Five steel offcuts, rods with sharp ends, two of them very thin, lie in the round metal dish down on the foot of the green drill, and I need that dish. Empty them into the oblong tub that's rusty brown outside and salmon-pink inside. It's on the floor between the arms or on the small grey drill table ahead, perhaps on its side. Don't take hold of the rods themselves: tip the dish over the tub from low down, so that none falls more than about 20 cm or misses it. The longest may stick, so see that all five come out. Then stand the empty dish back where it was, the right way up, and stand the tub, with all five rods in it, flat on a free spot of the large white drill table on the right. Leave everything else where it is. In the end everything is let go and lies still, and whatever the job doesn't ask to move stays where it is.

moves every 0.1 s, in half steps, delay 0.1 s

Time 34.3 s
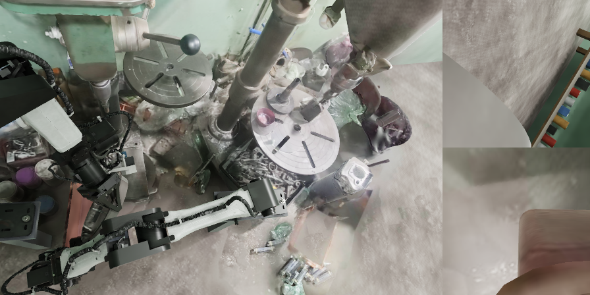C561 R461754270497593537485463592004 L485687287558557442561422484007

R498492508500506500496 L522440493486500472494
R498492508500506500496 L522446495487500475494
R496492507500506500496 L518456494488502479494
R496492507500506500496 L514466493489502483494
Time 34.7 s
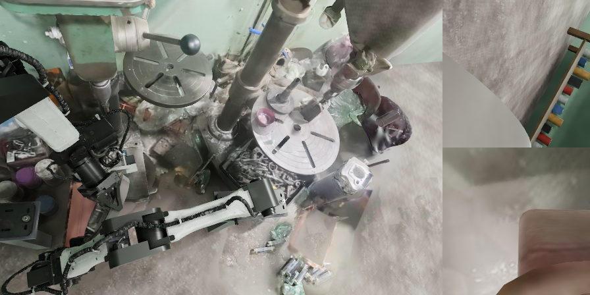C561 R461754270497593537485463592004 L486684286561553441557419485007

R497492505500506500496 L514468493489502483494
R497492505 L514468493489502485494
R497494505 L513468495489502485494
R497494505 L513470495489500485494
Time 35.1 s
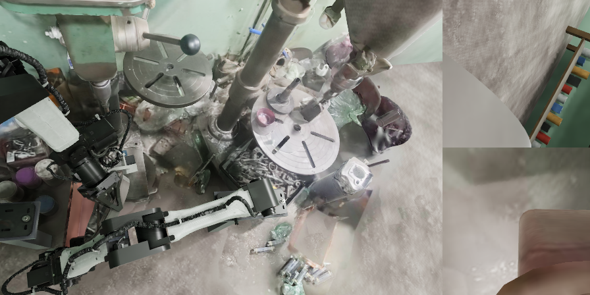C561 R461754270498593537485463592004 L486684286561553441557419485007

R497494505 L513468495491500486494
R496494507 L513470495491500486494
R496494507 L513470495491500486494
R496494507 L513470495489500485494
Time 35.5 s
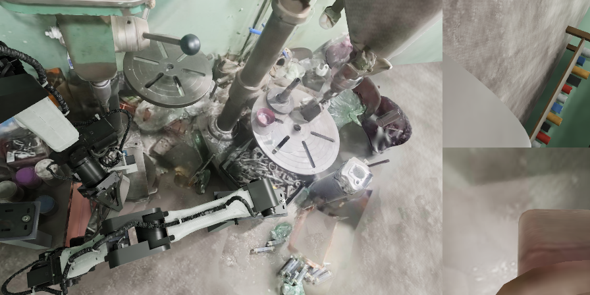C561 R461754270498593536486464592004 L486683286561553441556419485007

R496492507 L513470495489500485494
R496492507 L513470495489500485494
R496494507 L513470495489500485494
R502500509500506498496 L513474499489502483494
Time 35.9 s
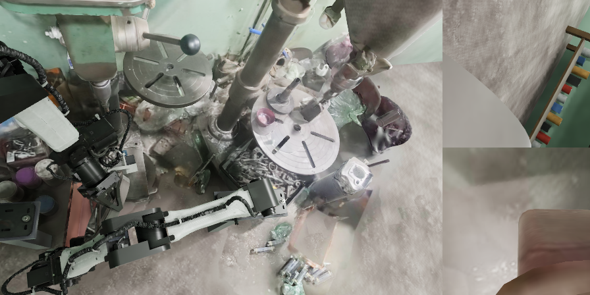C561 R461754270498593536486464592004 L486683286561553441556419485007

R510506509501506496496 L509478504490502481494
R524518510499508494496 L503480515494502474494
R540532511501510488496 L495484521495500470494
R543534510501510488496 L485486519494500466494
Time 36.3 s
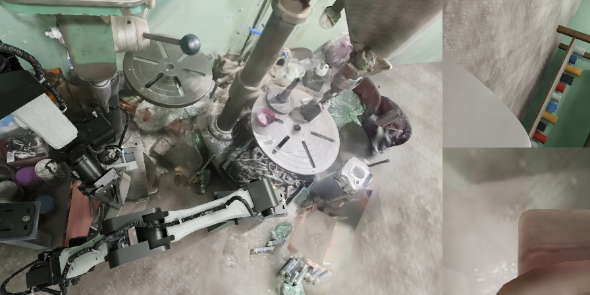C561 R461753270498593536487464592004 L486681289566547441549414486007

R546536506499508487496 L477488511490500463494
R548540505499508485496 L473486502486500464494
R551542503499506485496 L472484496484500463494
R551542501499506485496 L475482492483498465494
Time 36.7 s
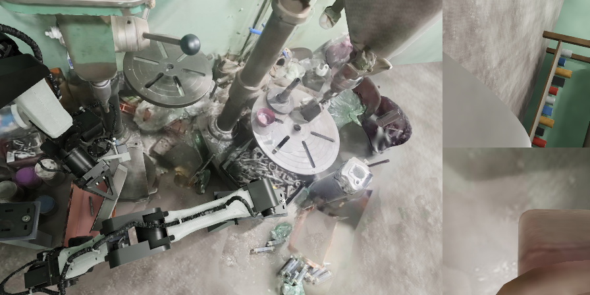C561 R460752269498593536489464593004 L481682293572539443538409486007

R553548502499506485496 L476480490483496467494
R555550502497508485496 L476482486482496469494
R556550498497506485496 L476484486482494473494
R558552499498506483496 L475486484481494475494
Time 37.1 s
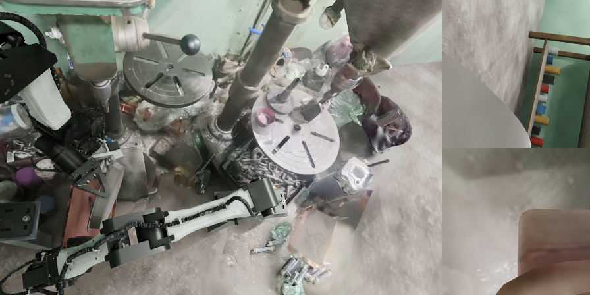C561 R459752269498593536491464593004 L477683295576530443526405486007

R560552497500506484496 L473486482478494479494
R560552497500506484496 L468486476478498481494
R564552498500506484496 L465488472477502484494
R562552498500506484496 L459488464476508486494
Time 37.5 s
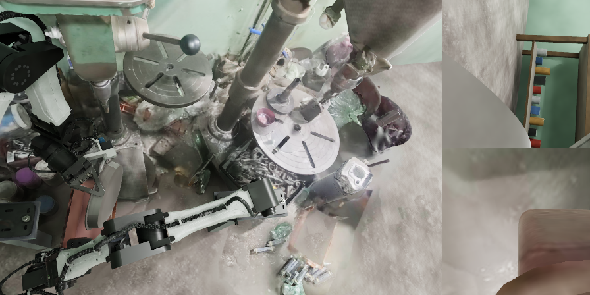C561 R460753267499594534492466594005 L474685296580521444516402487007

R561546504504506484495 L455490457476512486494
R555540502506506485496 L452488452475516484494
R549534509507506485496 L449484447475518482494
R548530507509504486496 L443478444472522477494
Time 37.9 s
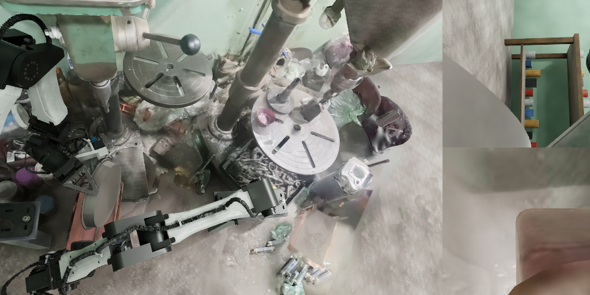C561 R462755265501595532493468594004 L470687297583513445507401487007

R552528506509504486496 L439472443471524475494
R555526500511504486496 L434470440466528470494
R554524496511504486496 L428464438465530463494
R549520491511504488496 L427458434462532459494
